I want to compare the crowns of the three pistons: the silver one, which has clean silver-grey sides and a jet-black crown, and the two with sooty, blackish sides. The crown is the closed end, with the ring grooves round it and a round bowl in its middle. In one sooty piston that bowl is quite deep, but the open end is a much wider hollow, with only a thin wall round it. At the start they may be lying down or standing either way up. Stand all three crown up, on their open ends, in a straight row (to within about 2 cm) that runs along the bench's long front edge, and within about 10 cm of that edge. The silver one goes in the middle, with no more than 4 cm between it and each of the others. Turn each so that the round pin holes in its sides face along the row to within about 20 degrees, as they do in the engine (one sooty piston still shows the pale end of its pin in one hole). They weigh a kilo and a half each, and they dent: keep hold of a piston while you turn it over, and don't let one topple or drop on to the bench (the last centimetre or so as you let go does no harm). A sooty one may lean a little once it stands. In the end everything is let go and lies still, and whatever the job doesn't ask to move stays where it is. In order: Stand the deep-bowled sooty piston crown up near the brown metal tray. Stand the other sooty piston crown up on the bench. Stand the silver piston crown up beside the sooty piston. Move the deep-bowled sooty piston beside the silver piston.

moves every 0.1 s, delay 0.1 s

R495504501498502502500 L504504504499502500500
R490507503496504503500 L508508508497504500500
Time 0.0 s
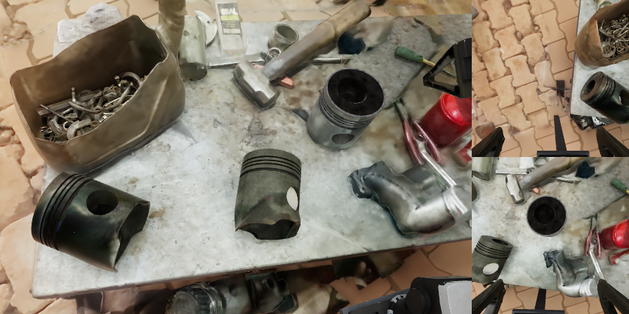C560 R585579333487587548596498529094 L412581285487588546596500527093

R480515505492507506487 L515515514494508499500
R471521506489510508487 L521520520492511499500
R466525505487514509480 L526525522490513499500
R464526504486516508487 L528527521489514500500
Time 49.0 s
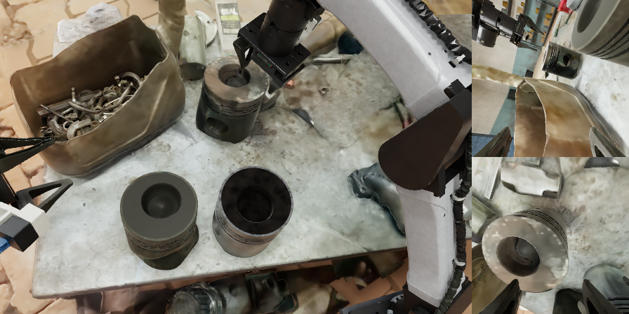C560 R525614357493599510575512435064 L452618311580510559514592465079

hold
hold
hold
hold
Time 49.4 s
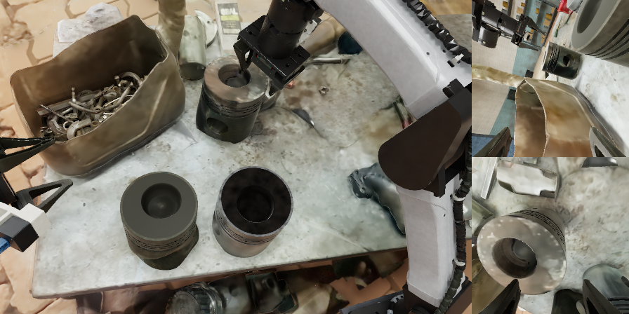C560 R525615357494599509575511435064 L452618311580510559514592465079

R499498500
R499498501
R499497501
R499498501
R499498501
R499498501
R499498501
R499498501
R499498500
hold
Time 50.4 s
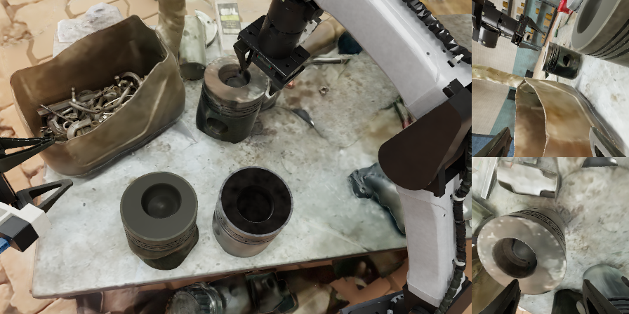C560 R525615357494599509575511435064 L452618311580510559514592465079

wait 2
R501505502499500500500
R502511503498500499500
R503517505497500498500
R503521505496500497500
R503522505496500497500
R502521504496500497500
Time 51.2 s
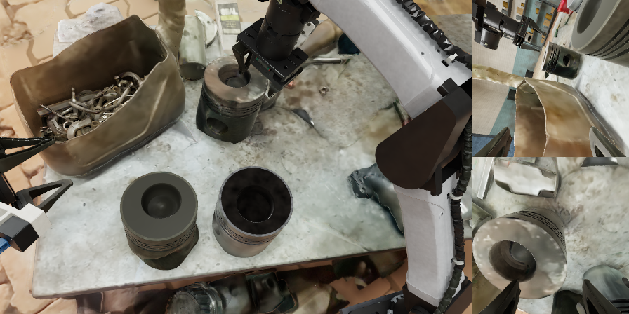C560 R525618357495600508575509435064 L452618311580510559514592465079

R503516504497500498500
R503514504
R503514504498500498500
R503516503497500498500
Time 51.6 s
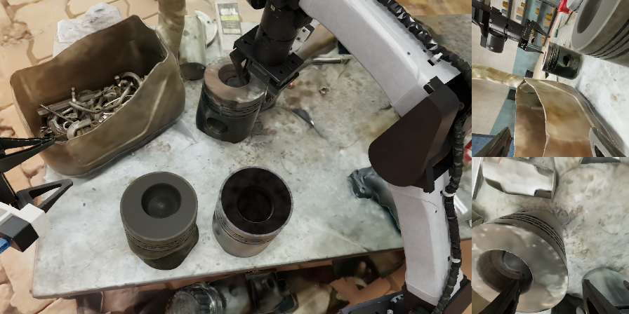C560 R525621357497600506575506434064 L452618311580510559514592465079

R503519503497500498500
R504517503497500498500
R504514502
R504511502
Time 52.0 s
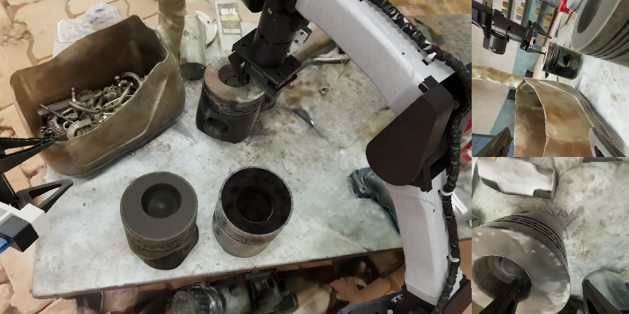C560 R524623358497600505575505434064 L452618311580510559514592465079

R504511502498500498460
R504511502498500498460
R504511502498500499460
R504511502498500499462
